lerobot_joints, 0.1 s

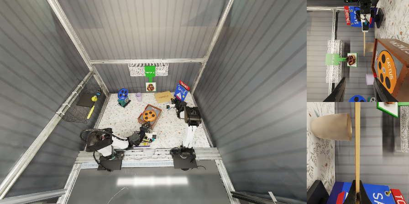R joints -6 119 50 64 -31 -92, 516 -268 133, 90 43 -7, 7 0 100, 4. L joints -74 94 22 73 -42 90, 211 -19 173, 85 -53 0, 0 0 -100, 44. Camera -135 -67 901, 63 1 -78, -2 -100 -2
{"right_j1.pos": -6.1, "right_j2.pos": 119.5, "right_j3.pos": 50.1, "right_j4.pos": 64.3, "right_j5.pos": -30.8, "right_j6.pos": -92.0, "right_grip.pos": 4, "left_j1.pos": -73.8, "left_j2.pos": 94.4, "left_j3.pos": 21.7, "left_j4.pos": 72.8, "left_j5.pos": -42.2, "left_j6.pos": 89.9, "left_grip.pos": 47}

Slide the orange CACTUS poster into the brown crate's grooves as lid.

{"right_j1.pos": -8.6, "right_j2.pos": 111.7, "right_j3.pos": 44.0, "right_j4.pos": 67.1, "right_j5.pos": -34.6, "right_j6.pos": -91.7, "right_grip.pos": 0, "left_j1.pos": -73.8, "left_j2.pos": 94.4, "left_j3.pos": 21.7, "left_j4.pos": 72.8, "left_j5.pos": -42.2, "left_j6.pos": 89.9, "left_grip.pos": 47}
